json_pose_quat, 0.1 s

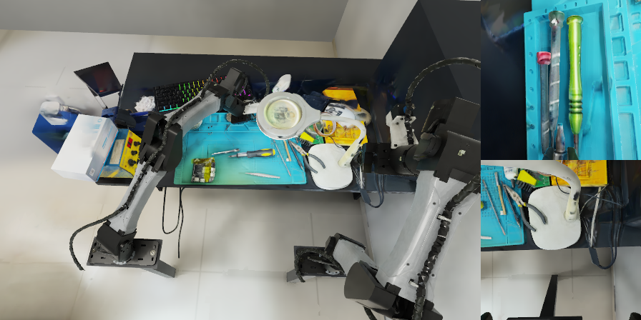R 190 -358 298, 46 -1 -89, -2 -100 0, 93. L 505 -60 26, 24 -53 -81, -96 0 -28, 11. Camera -118 -35 849, 47 1 -88, 4 -100 1
{"right": {"position": [0.190, -0.358, 0.298], "rotation": [0.004, 0.971, -0.008, 0.238], "gripper": 0.093}, "left": {"position": [0.505, -0.060, 0.026], "rotation": [0.098, 0.645, -0.699, 0.292], "gripper": 0.011}}

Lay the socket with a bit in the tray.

{"right": {"position": [0.190, -0.358, 0.299]}, "left": {"position": [0.507, -0.061, 0.026], "rotation": [0.090, 0.648, -0.696, 0.297], "gripper": 0.006}}
